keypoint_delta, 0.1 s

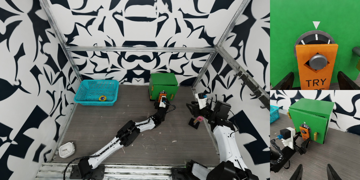R 372 620 412, -37 43 82, 91 2 41, 42. L 236 772 561, 19 -3 98, 98 -2 -19, 76. Camera 873, 1 76 65, 100 -1 0

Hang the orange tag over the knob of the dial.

R500500500496500498504501501 L492504471496503500505502499
